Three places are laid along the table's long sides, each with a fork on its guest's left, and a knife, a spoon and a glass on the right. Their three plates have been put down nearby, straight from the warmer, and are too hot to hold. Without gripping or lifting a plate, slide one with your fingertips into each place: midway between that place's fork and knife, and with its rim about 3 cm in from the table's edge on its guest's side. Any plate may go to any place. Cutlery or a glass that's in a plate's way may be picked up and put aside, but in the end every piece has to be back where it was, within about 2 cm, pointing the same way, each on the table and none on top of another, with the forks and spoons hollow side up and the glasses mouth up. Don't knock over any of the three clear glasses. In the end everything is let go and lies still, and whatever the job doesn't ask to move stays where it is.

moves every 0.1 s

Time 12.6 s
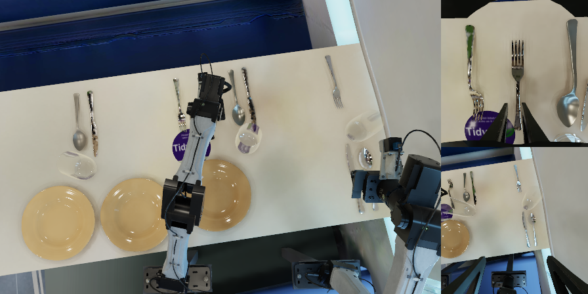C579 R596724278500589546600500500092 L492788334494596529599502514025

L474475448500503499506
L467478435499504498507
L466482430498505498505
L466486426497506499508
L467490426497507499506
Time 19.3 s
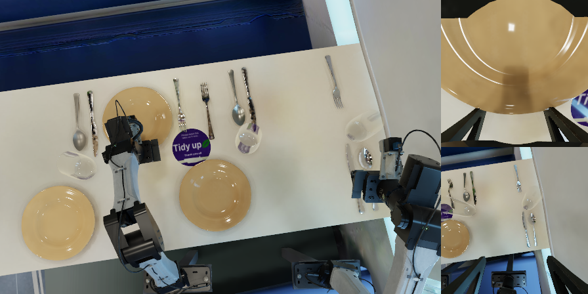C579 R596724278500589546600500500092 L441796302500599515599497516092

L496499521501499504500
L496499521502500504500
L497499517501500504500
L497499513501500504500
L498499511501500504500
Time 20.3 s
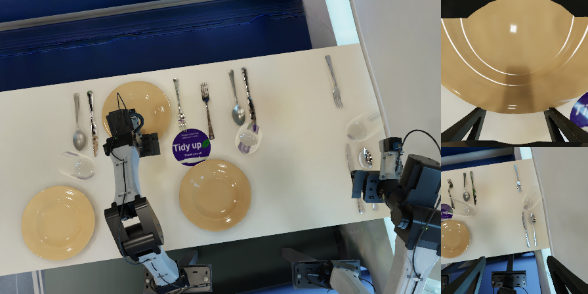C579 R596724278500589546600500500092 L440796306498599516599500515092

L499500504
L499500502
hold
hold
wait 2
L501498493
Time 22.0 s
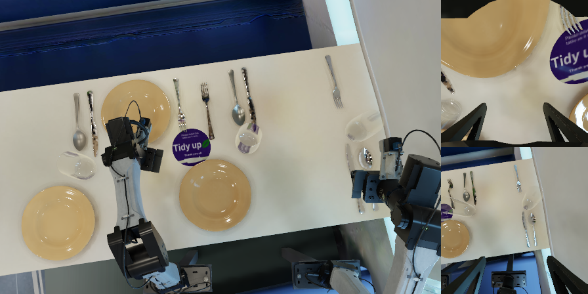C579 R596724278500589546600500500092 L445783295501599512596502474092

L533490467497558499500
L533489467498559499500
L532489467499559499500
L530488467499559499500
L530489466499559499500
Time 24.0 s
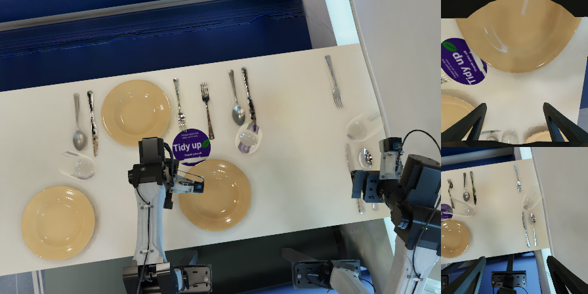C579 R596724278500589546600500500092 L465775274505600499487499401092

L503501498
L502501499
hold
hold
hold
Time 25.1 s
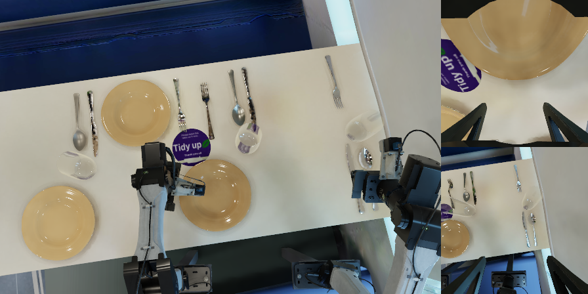C579 R596724278500589546600500500092 L465784273506600500486501401092

L502538497
L504534497497499500500
L506530497497499500500
L512520497
L516513497497498500500
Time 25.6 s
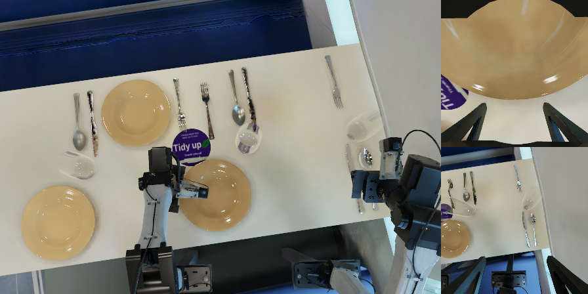C579 R596724278500589546600500500092 L468794271506600499484500401092

L520508497498497499500
L522507498499496499500
L530506495498494498500
L539504493498493497500
L546503491499490495500
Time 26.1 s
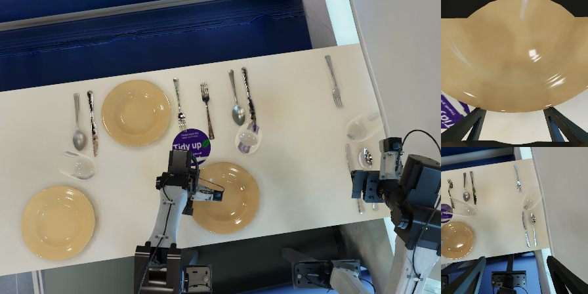C579 R596724278500589546600500500092 L480795269507600497484498401092

L549501491500487494500
L550500490500485493500
L550500491500483493500
L551499491499481494500
L551499492499480495500
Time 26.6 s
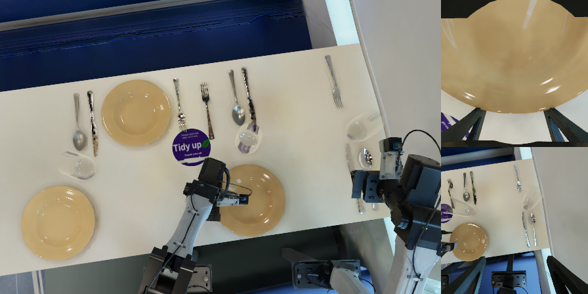C579 R596724278500589546600500500092 L500796264513599499495500400092

L552499495499480496500
L551499499499480497500
L552499504499482498500
L555499511500483498500
L554498515502485499500
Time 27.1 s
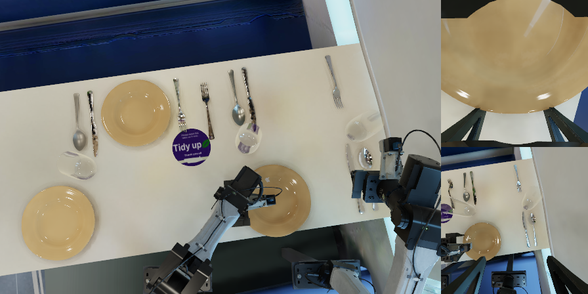C579 R596724278500589546600500500092 L520796261515599499509498400092

L551498516502487499500
L540499517502489500500
L531499516502491500500
L522500514502493501500
L518500513503494501500
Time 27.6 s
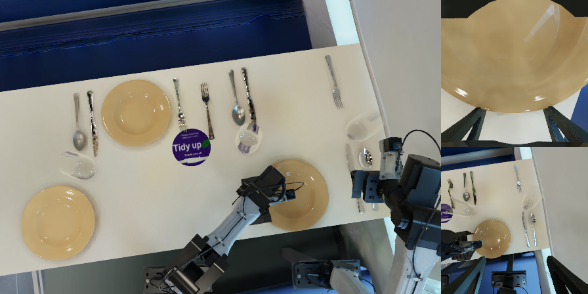C579 R596724278500589546600500500092 L533795263516599500516497401092

L513500512503495501500
L509500512503496501500
L507501512503497501500
L506501511503497501500
L506501511503497501500
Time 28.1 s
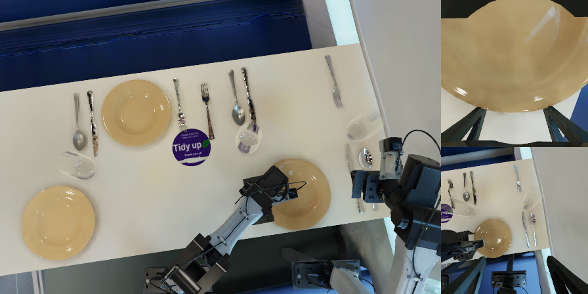C579 R596724278500589546600500500092 L535795263516599501518498402092

L506501511503497501500
L505501510502498500500
L503500507
L502500504
L501499503
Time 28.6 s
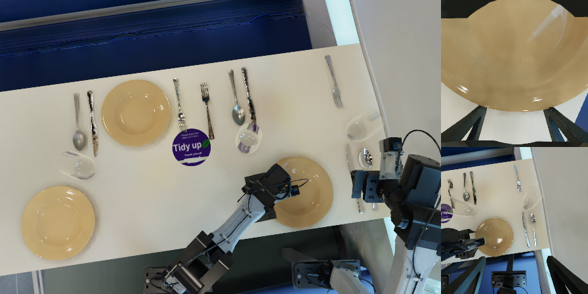C579 R596724278500589546600500500092 L536796265515599502520499402092

hold
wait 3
R497504497499500500500 L493498499
R494509493498501500500 L487496497
R486521483496502500500 L483485494
R479528475495504500500 L479475492
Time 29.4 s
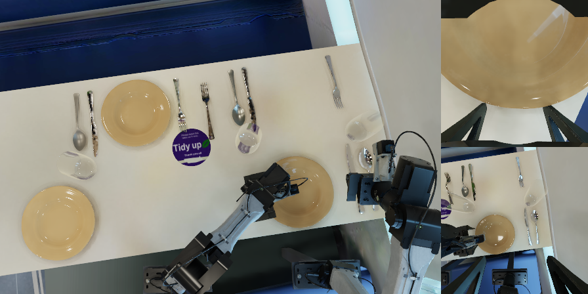C579 R593729274499591541600500502092 L535794266515599503521500402092

R473537467493507500500 L474467491500498500500
R470542463492509499500 L474465492501496499500
R470547461491511499500 L460468493500488499500
R472548462491513500500 L447471493500481499500
R473548463491515500500 L434474491499474499500
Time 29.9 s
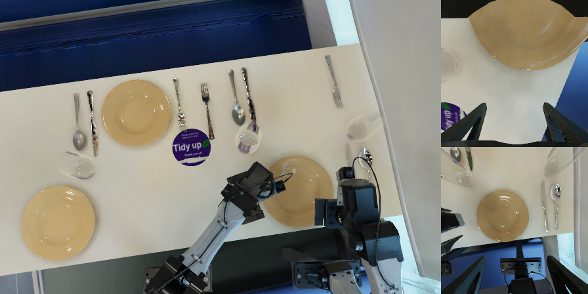C579 R578748258500596527600500500092 L521780265516598507534501406092

R472548463491515500500 L430477488499471499500
R471549463492516500500 L433480487499472499500
R471549463492516501500 L438482487499474499500
R475544466493517501500 L454489488498481500500
R477539470494516501500 L467496488497487500500
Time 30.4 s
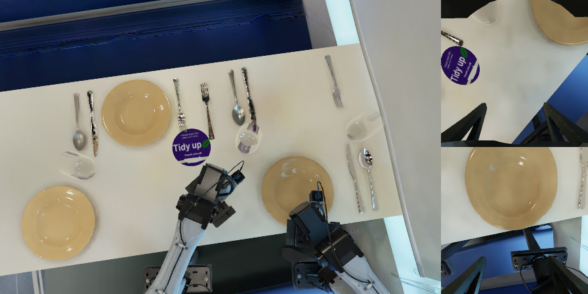C579 R565767243502599514600499494092 L500770265515598514563501423092

R483528478496514501500 L482502487497493500500
R489520484496512501500 L489504487497496500500
R495511492498510500500 L493505487497498501500
R498507496499507500500 L494506487497499501500
R499504498499504500500 L494506487497499501500
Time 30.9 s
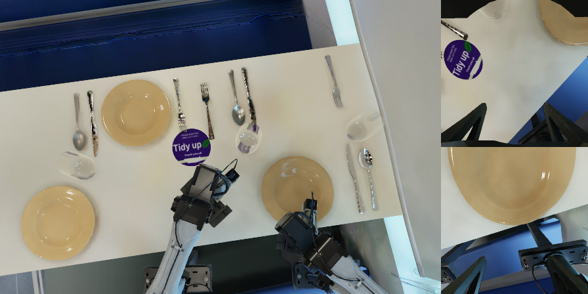C579 R560775237502599510599499483092 L497769264515598515567501426092

R500503498 L494506488497499501500
R500503498 L495504491
R500503499 L496502495
R500503499 L498501497
R500502499
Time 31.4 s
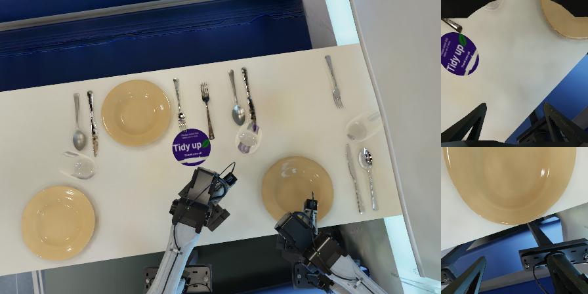C579 R560775237503600509598499481092 L495770261514598513568500427092

hold
hold
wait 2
R498507501
R497514501501500500500
R497528501501501499500
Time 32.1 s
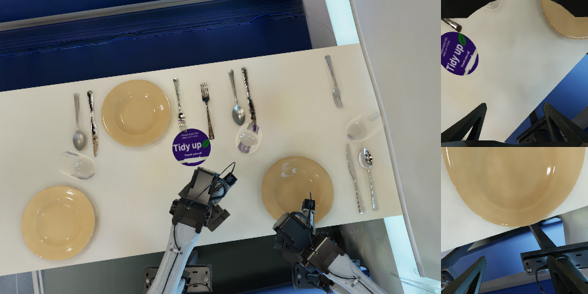C579 R559779237501599510598501481092 L495770261514598512568500427092

R496537502
R499538501500502497500 L494501500500498500500
R502535501500502497500 L488501500500495499500
R504526505500502498500 L473501499500488499500
R506519508 L461501498501483499500
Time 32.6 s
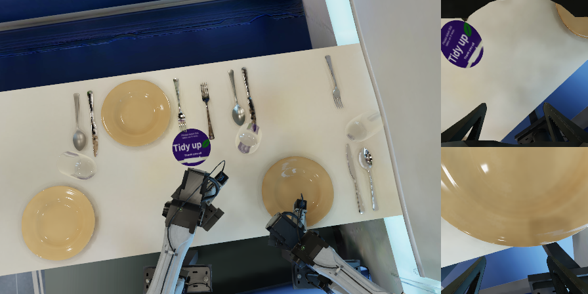C579 R557794238501599510598501480092 L488771261513598514575500434092

R507510514 L450502496501478498500
R509504519 L444502496501476498500
R510501524502498497500 L442502496501476498500
R508498530505496498500 L442503496501477498500
R509495541506494498500 L442503496502478498500
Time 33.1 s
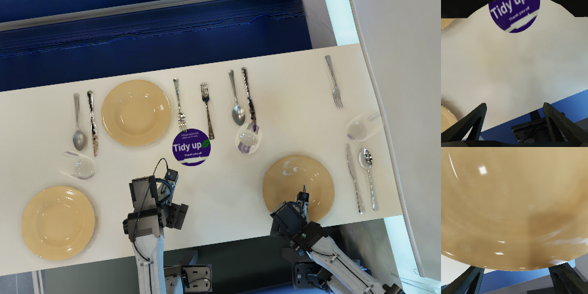C579 R560797245503599510598500478092 L462772259506598519596500472092

R512493552507494498500 L442503497502478498500
R515492559506491498500 L442503500503478498500
R517492560504488498500 L441504501503478498500
R517492560503486498500 L439501504504478498500
R516493561503484498500 L437497506505477499500
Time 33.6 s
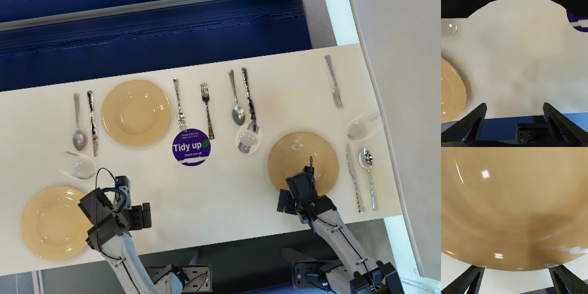C579 R566797265502599512599500483092 L437775254500598520599498512092

R515493560503482499500 L434494509506477501500
R515493560503481499500 L433494508505475501500
R513493560503481500500 L432495508505474501500
R512493561503481500500 L431495507505472501500
R509493562503482500500 L430496505504471502500
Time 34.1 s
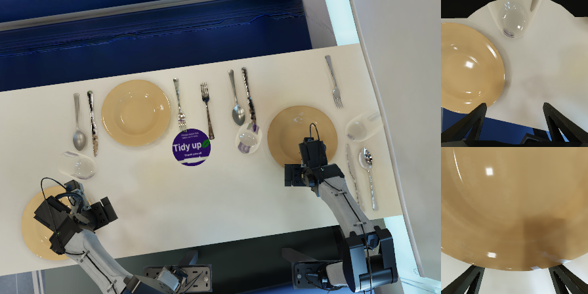C579 R570797287500599513600500501092 L411775254492597521589497546092

R507493561503483500500 L428496504504470502500
R504493560502486500500 L427497503503470502500
R502493560502489501500 L426498502503469503500
R499494560503492501500 L425498501502469503500
R497494558504495501500 L425498500502468503500
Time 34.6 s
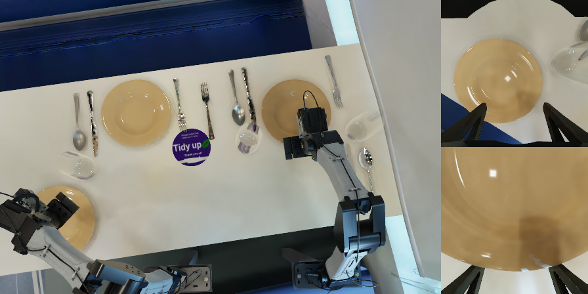C579 R570797310499599514599499515092 L383776254482597519564496577092

R498494549503497501500 L425499498502467503500
R499495542503498501500 L428501497501467502500
R501495532503499501500 L433502497501469502500
R502496525 L437502497501471503500
R503495519 L452502497500478503500
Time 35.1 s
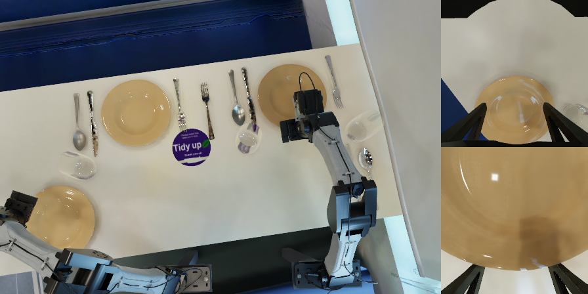C579 R568796322498599516599499516092 L357776253475596512530495595092

R503496518 L464502498500483503500
R503496514 L478501499500490502500
R504497511 L485501500500494502500
R504497508 L489502500499497502500
R504497508 L491503500
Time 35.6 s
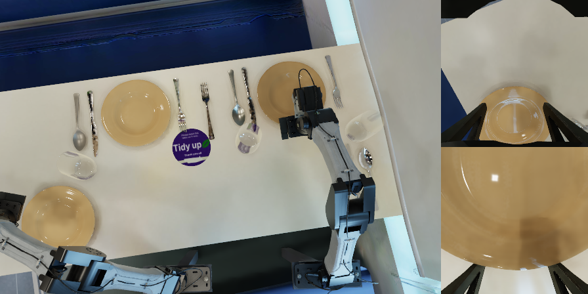C579 R568796324498599517599499516092 L352776253473596510519495598092

R504497508 L491503501
R504497508 L491503501
R505497506 L493503501
R504498504 L496502501
R503499502 L498500501
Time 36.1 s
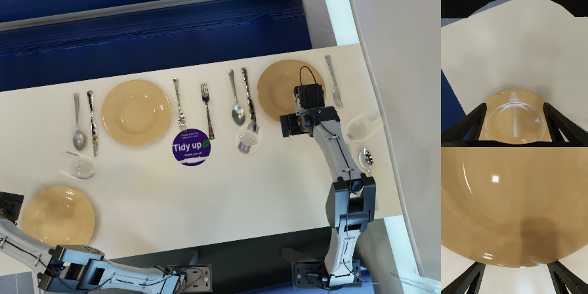C579 R568796326497598517599500517092 L350777253472596509519497598092

R502500501
hold
hold
R502498493 L497507502
R503497487 L494515502
R503487481 L490530503501499500500
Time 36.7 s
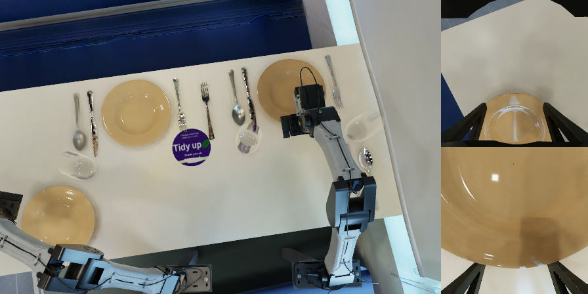C579 R569797325497599516599500516092 L348778254469595509519496598092

R503474478 L489542503
R507456477503501500500 L492547501499499497500
R511444477505503500500 L497549499499499495500
R522436471507506500500 L500538498499499495500
R531435463508510500500 L503528497499500496500
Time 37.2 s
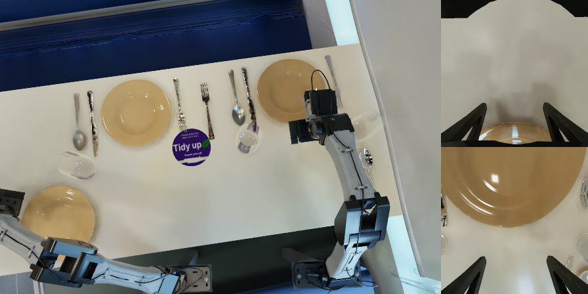C579 R574781316498598519599500513092 L342792256469595510518496598092

R536437456508512500500 L504517496
R537440455508513500500 L504511496
R536442454507513500500 L506511495499500497500
R536444454507513500500 L506510496499500497500
R533450457506513499500 L506510496
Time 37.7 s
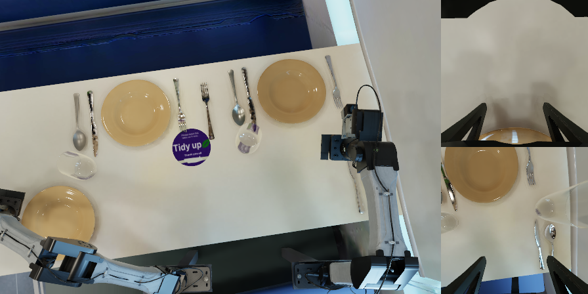C579 R588758301500597526600500498092 L342793256469595510518496598092

R530455460506512499500 L506510496
R521467471505509499500 L506510496
R514473481505506499500 L505508497
R506481490505503499500 L503505499
R502486494504502499500 L501502500
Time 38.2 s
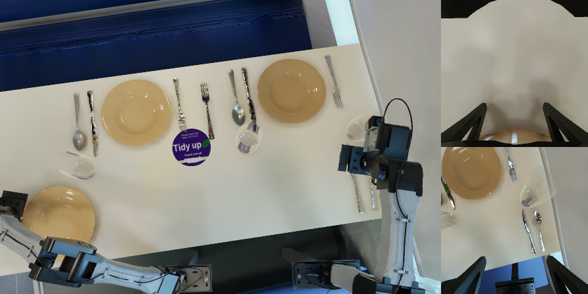C579 R598747291504596528599500487092 L343795254471595509517496598092

R500488495504501499500
R500488495504501499500
R500489495504501499500
R500489495504501499500
R500491496503501499500
R500496498
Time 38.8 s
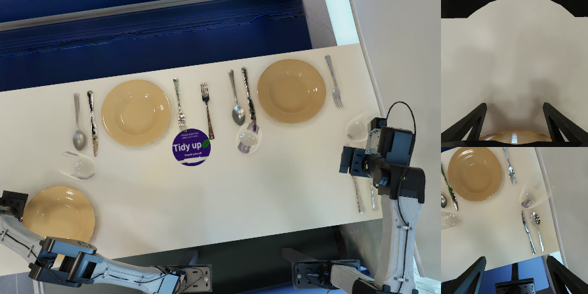C579 R597744290504595532599500487092 L343795254471595508517496598092

hold
hold
hold
L505500499
L509500498
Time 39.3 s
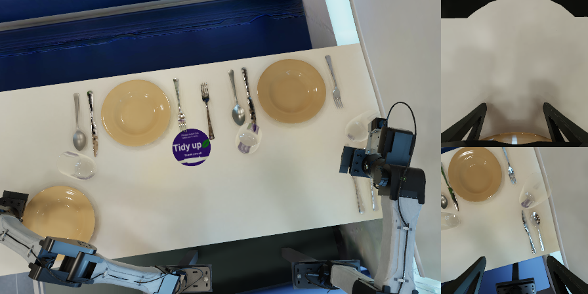C579 R598744290504595532599500486092 L343796254470595509517496598092

L517498497
L523497496
L531497494499499495500
L534497494499498493500
L538497493499496492500
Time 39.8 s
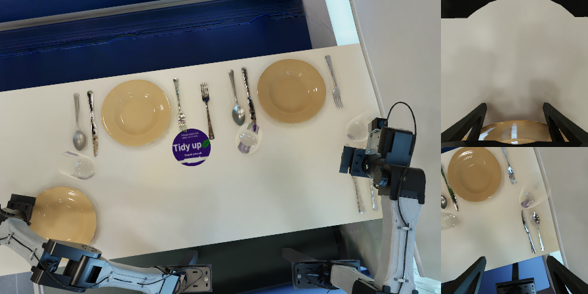C579 R598744290505595532599500486092 L350796251472596507517497599092

L543497492499494491500
L546496492499493491500
L546496492499491492500
L546496492499490493500
L546496494500490495500
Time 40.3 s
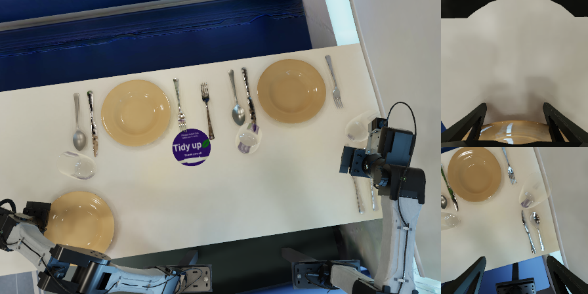C579 R598744290505595532599500486092 L365797245480598502508499600092

L547495496500490496500
L546495497501490497500
L545495499501490498500
L546495499500490499500
L546495501500491499500
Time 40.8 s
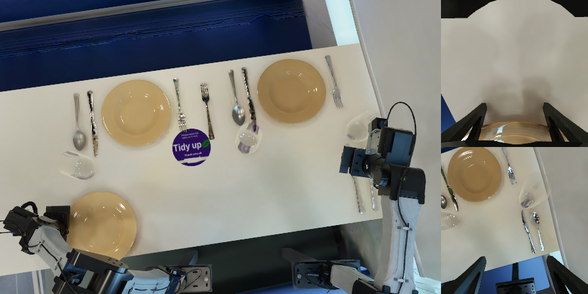C579 R598744290505595532599500486092 L382797242484599499496500600092

L547495501500491499500
L546495502499492500500
L546494502499492501500
L546495503499493501500
L545495503500493501500
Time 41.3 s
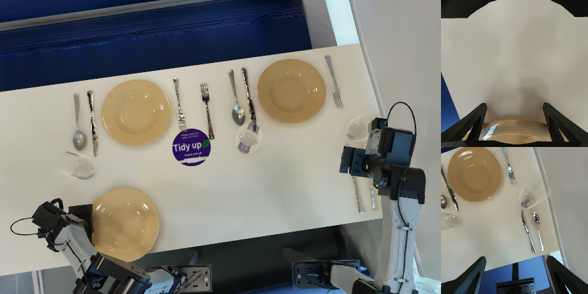C579 R598744290505595532599500486092 L400797243486599497488501599092

L544495504500493502500
L544495504500493502500
L545495505500494502500
L545495505500494502500
L545495505500494501500
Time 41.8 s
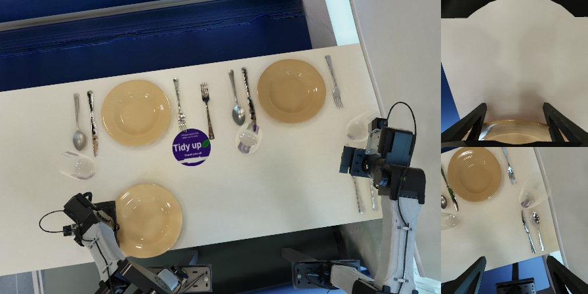C579 R598744290505595532599500486092 L416797245485599496485501599092

L544495505501493501500
L544495506501494502500
L544495506501494502500
L543495506501494502500
L541495506501493501500
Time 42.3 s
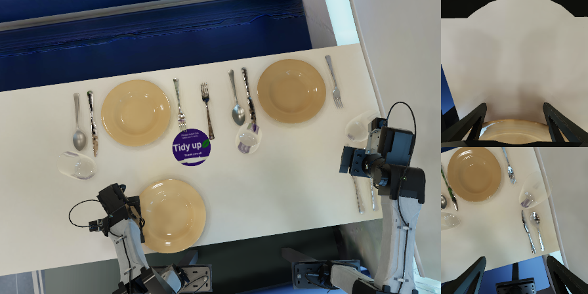C579 R598744290505595532599500486092 L436797248486599495483502599092

L534495505501494501500
L527495504502494501500
L520495502502495501500
L516495502502495500500
L511495501502496500500
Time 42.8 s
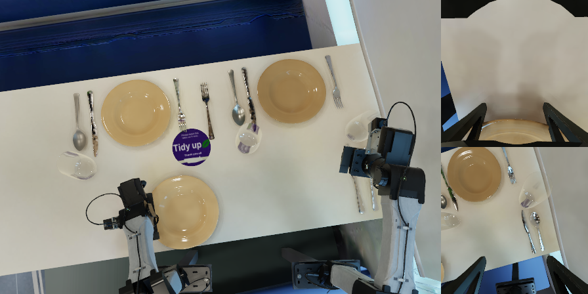C579 R598744290505595532599500486092 L445797250486599494480503598092

L507495501502497500500
L505495500
L505495500
L505495500
L505495501
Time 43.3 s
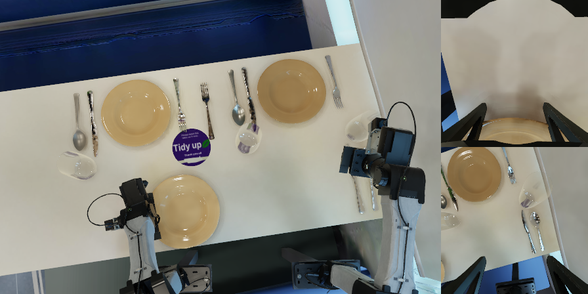C579 R598744290505595532599500486092 L446796250486599495478502597092

L504496501
L502498500
hold
hold
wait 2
L494498498
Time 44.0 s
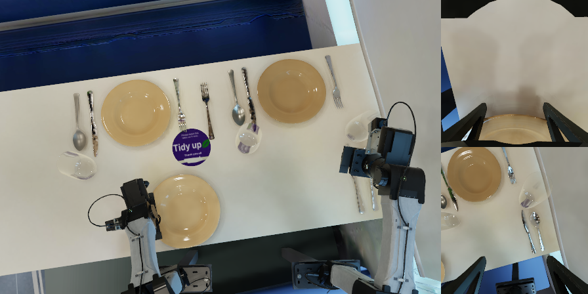C579 R598744290505595532599500486092 L447796250486599496477501597092

L487496497
L484487497
L481478498
L484472506503507502500
L486470513505511503500
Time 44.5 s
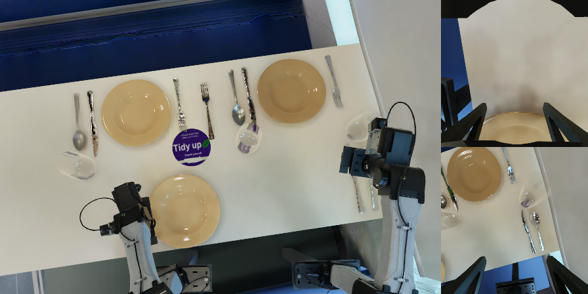C579 R598744290505595532599500486092 L444791247488599493478504598092

L489474511504523502500
L490477510504533501500
L491480509503542500500
L492482509503548500500
L493485509502550500500
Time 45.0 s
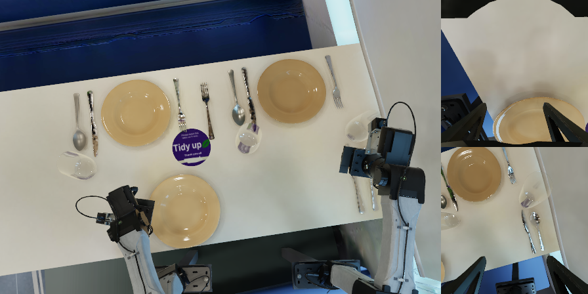C579 R598744290505595532599500486092 L444785247489599500519502598092

L493487509502551500500
L493488509502551500500
L493488509502550500500
L494487509502549500500
L493487509503548501500
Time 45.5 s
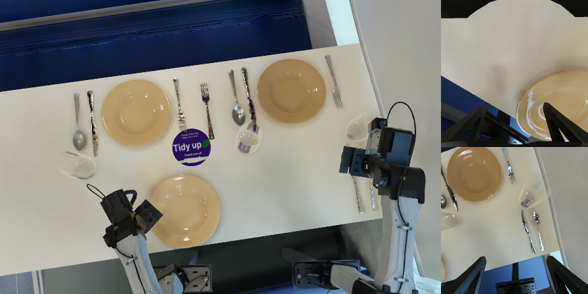C579 R598744290505595532599500486092 L445784246494600503570502571092

L493487510503546501500
L493487509503545501500
L493487510504544501500
L492487510504542501500
L493488510503541501500
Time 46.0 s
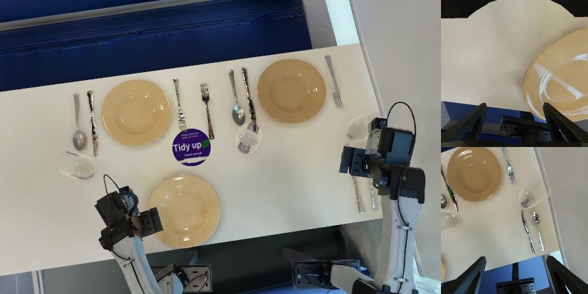C579 R598744290505595532599500486092 L445782246499600505595500531092

L492488510503540501500
L492489509503539501500
L492490508503537501500
L493491509503536501500
L493491509502535501500
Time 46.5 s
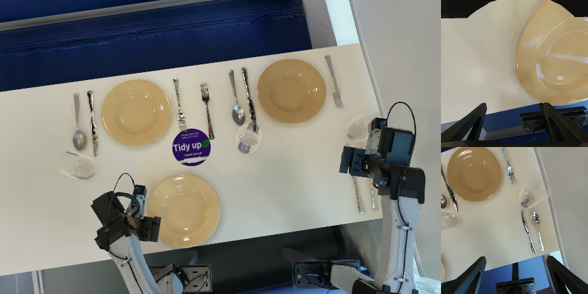C579 R598744290505595532599500486092 L445780245502600504598499482092

L493491509502534501500
L492491509503533501500
L492491509503532501500
L493491508503531501500
L493491508503531501500
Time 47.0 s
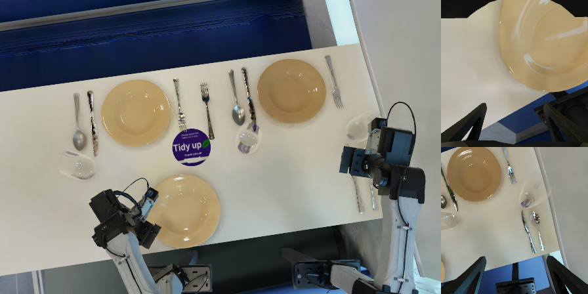C579 R598744290505595532599500486092 L445779245504600503586498450092

L493491508503531500500
L493491509502531500500
L493492509503531501500
L492492509503531501500
L493492508503531501500
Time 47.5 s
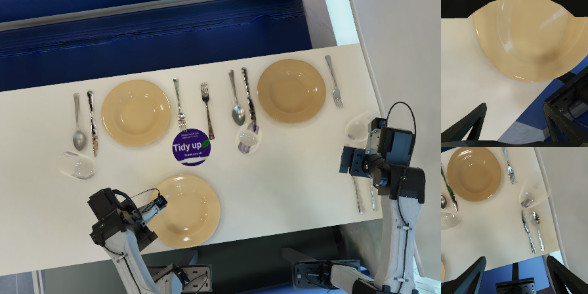C579 R598744290505595532599500486092 L445778245505600501563497422092

L493492508503531501500
L493492508502531501500
L493493508502528501500
L493493508502524502500
L493494507502516502500
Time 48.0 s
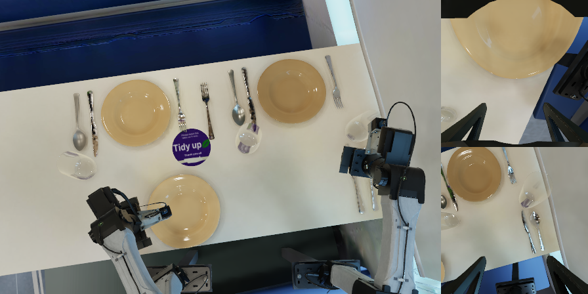C579 R598744290505595532599500486092 L444777245506600499535497406092

L492494507502510502500
L492494508502506502500
L492494507502504502500
L492494507502503502500
L492495507502503502500
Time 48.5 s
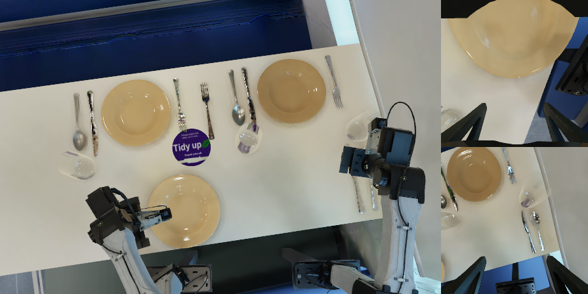C579 R598744290505595532599500486092 L444776246505600500528499404092

L494496506
L496498503
L498499502
hold
hold
